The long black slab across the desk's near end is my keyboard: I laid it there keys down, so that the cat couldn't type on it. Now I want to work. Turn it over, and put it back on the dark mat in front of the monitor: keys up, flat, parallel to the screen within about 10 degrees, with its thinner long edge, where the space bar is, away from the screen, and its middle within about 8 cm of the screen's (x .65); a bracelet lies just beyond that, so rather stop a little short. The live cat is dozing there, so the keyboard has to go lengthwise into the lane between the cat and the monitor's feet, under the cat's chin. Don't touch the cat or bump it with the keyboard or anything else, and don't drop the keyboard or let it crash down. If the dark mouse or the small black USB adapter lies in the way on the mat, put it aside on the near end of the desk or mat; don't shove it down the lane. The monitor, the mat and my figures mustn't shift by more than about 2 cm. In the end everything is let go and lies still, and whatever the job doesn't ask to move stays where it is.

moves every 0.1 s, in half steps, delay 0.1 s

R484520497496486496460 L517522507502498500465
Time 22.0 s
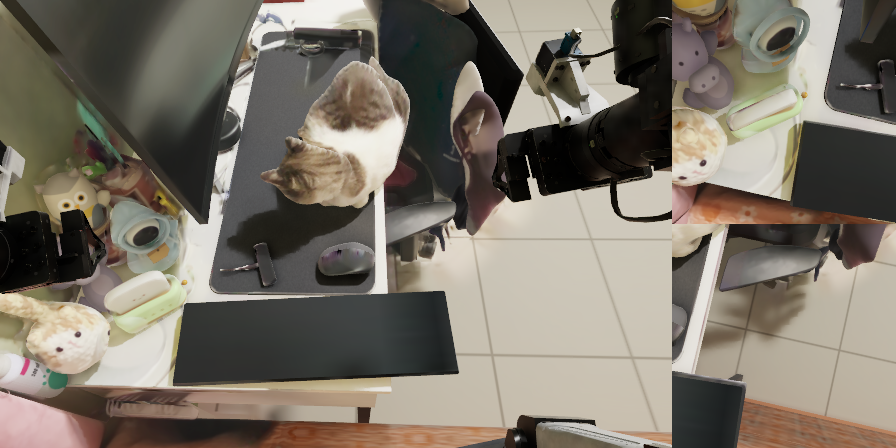C557 R553597329490588547598501519095 L418597305493589545598499519095

R468542496489472493460 L533544514504498502465
R453558493485458489460 L545560519506496502481
R449560493485452489460 L546552523512494503500
R450562495487450487460 L538546529516490505500
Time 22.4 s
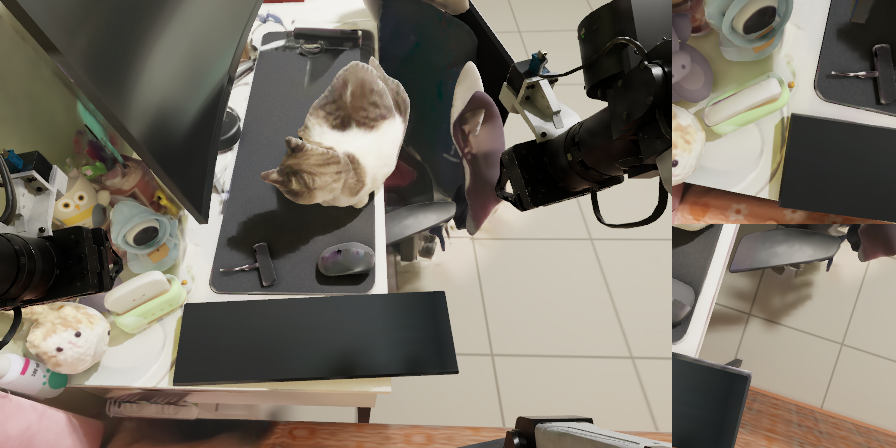C557 R548603328487591540595500531036 L424607306494590543599498517061

R450564495487448487479 L536544532518488505500
R449562493487448489500 L536546534518488505500
R452562495485448489500 L534546534518486505500
R449562493485448489500 L535544536518486505500
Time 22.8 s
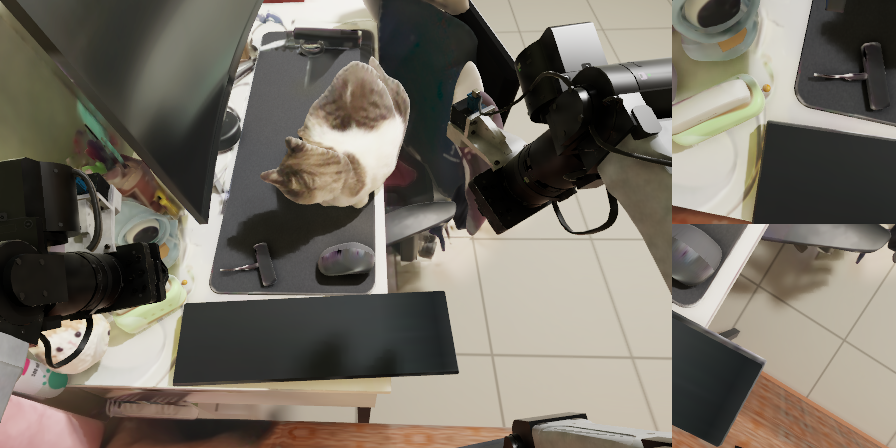C557 R541612327484594530586498551002 L431616309493589545599499517061

R449564491485448489500 L535544536518486505500
R449564489485448489500 L537544538518486505500
R451564489485448487500 L537544536518486503500
R451564489483448487500 L537546536518486503500
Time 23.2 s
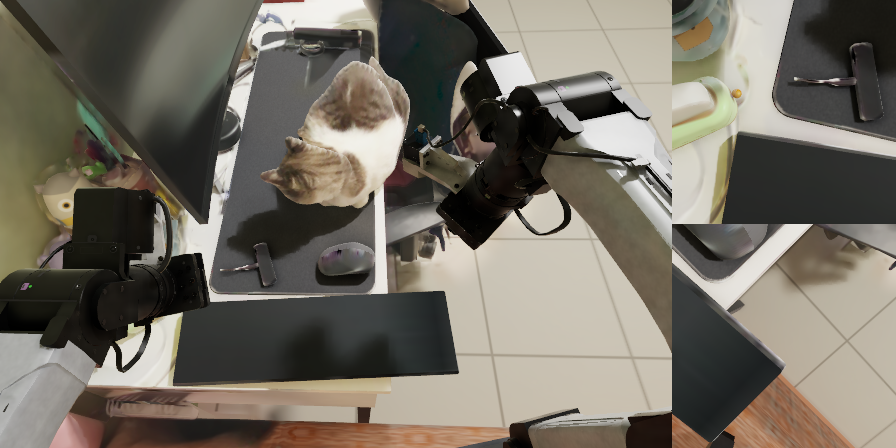C557 R533622326483597518571499571002 L439628312490587548598501519061

R453566487483448487500 L535550538518486503500
R455566487483448487500 L537554538516486503500
R455566485483448487500 L539554537516486503500
R455566485481448487500 L539552539516486503500
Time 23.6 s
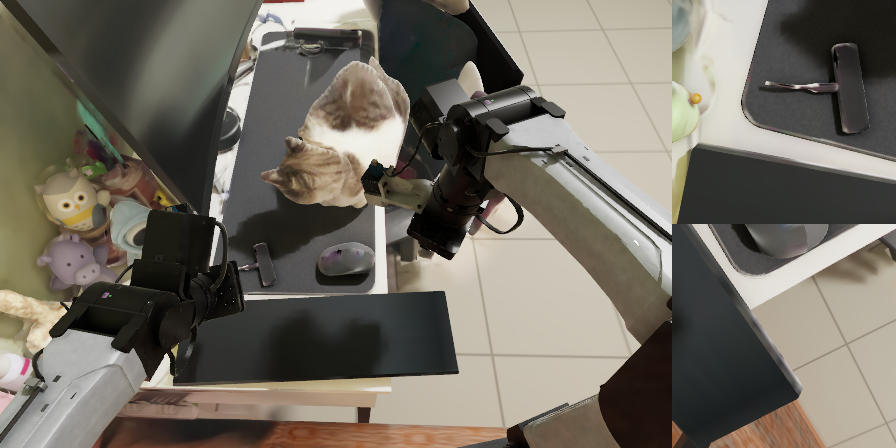C557 R524633326486599506548502588002 L448639315487585552598502521061

R457566483481448487500 L539552537516486503500
R461562481481450487500 L535548536516488503500
R467550482483456489500 L530542532516488501500
R473540486487462491500 L524532528516488501500
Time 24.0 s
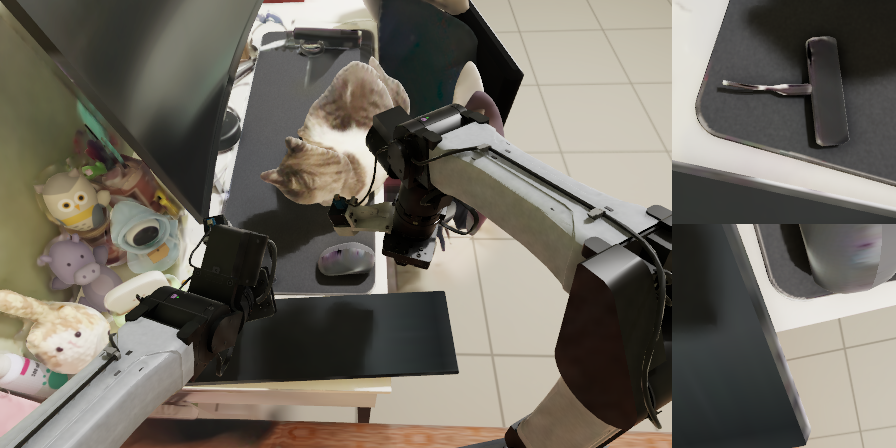C557 R516644325492599494526508596002 L455650319485583554597503523061

R483522491492474495500 L514516523514490501500
R485514493494476494500 L509512519512492501500
R485510493492480495500 L507512516508492501500
R485512493492480495500 L509518511506494504500
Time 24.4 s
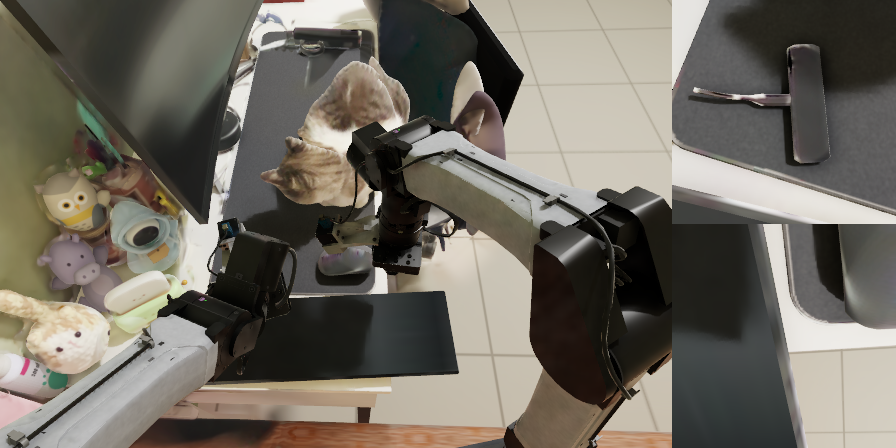C557 R513649324495599490514510599002 L458653322484580558597501526061

R487514489490482495500 L509518507504494504500
R491512489490482495500 L506516506504494504500
R491508489492484495500 L504514506504494504500
R491508489492484495500 L502516506502494504500
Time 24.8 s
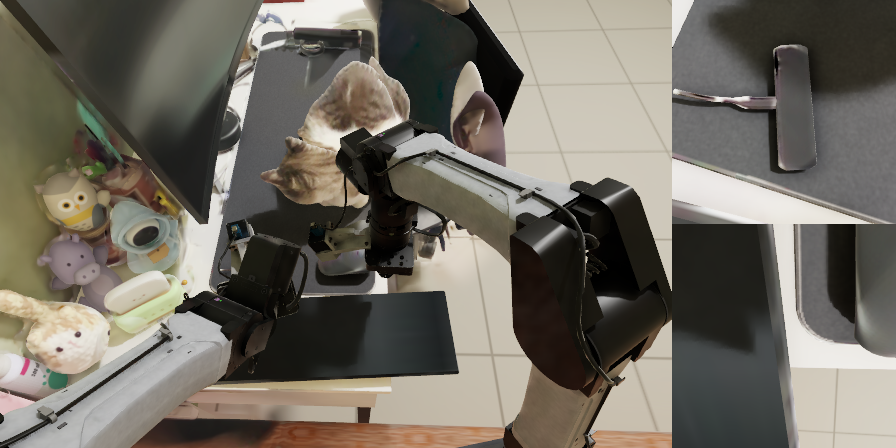C557 R511652324498599488507512599002 L461656323483579559596501526061

R491508487492484495500 L502516504502496504500
R493506488492488497500 L500512502
R497502490492492497500 L498506500
R499498490494494496500 L496504500
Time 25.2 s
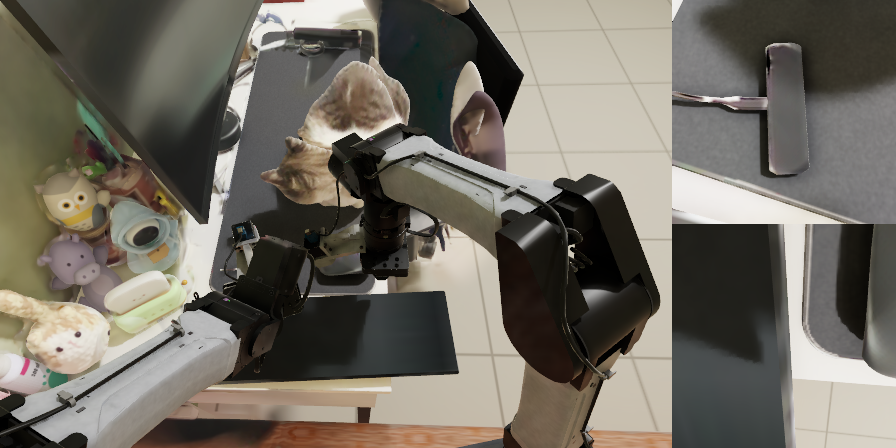C557 R510653324499599487502513599002 L462658324483579559596501527061

R499496490494494496500 L494506498
R501498490494494496500 L494506496
R501498490494494496500 L494506496
R503498488494496496500 L496506496
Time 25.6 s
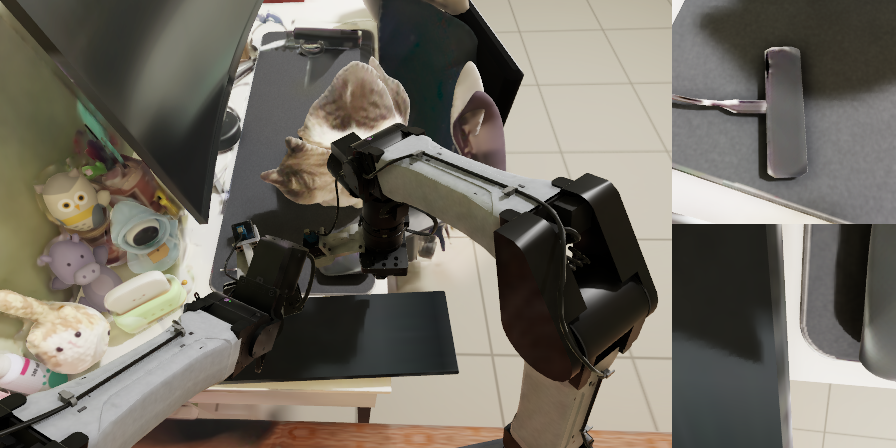C557 R509653324499599487501513599002 L462658324482578560596501527061

R503498488494498496500 L496504498
R503498490494498498500 L498502498
R504500494
hold
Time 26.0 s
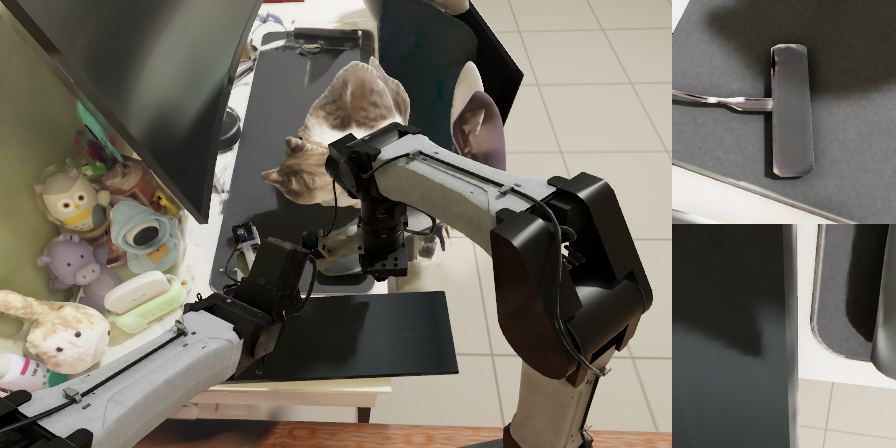C557 R509653323501599485500515599002 L461658324481578560596502528061

hold
hold
hold
L496518522500498500500
L491532539
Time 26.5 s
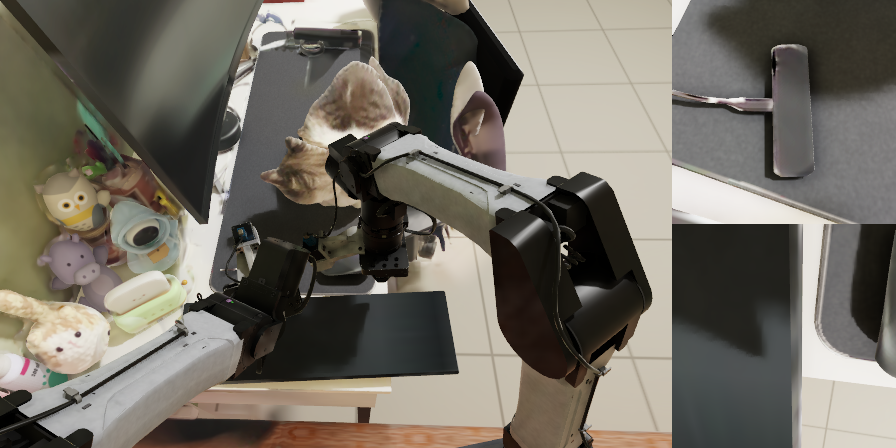C557 R510653323501599484499516599002 L461659324480578560596503528061

L489536551
L492520559506498496500
L499502550508500495500
L505504540506502496500
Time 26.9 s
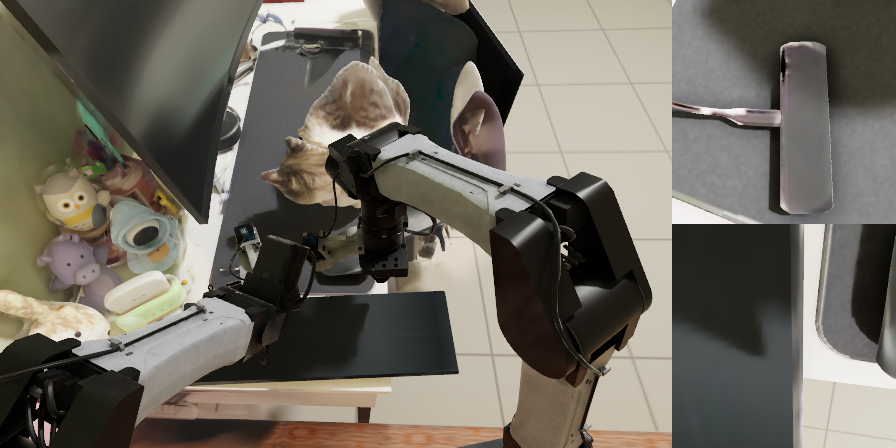C557 R509653323501599484499516599002 L459666328477579557595505531061

L508498530504504496500
L508494524504504496500
L505492520502504496500
L505492518502504496500
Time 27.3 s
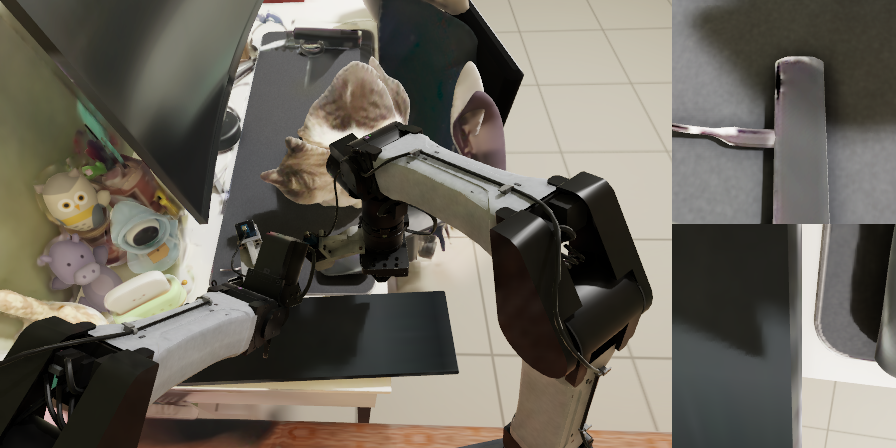C557 R510653323501599484500516599002 L459667331477578558595504532061

L507492518502504496500
L507492516502504496500
L507492514502504496500
L505494508
